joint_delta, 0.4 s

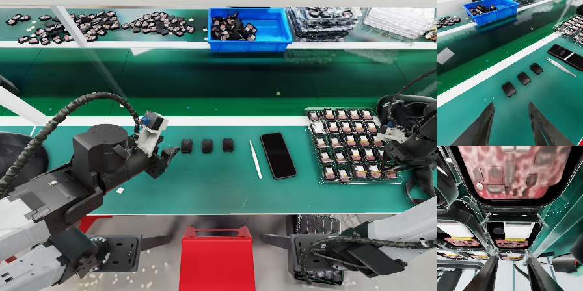R joints -41 119 84 -70 11 -39, 224 -541 35, -32 3 -95, 0 -100 -3, 42. L joints -34 59 26 -3 0 1, 262 131 128, 66 -46 -59, -57 -82 -1, 54. Camera 57 -2 562, 42 -1 -91, 0 -100 1

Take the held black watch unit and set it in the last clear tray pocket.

R500484518468496500499 L500500500500500500501
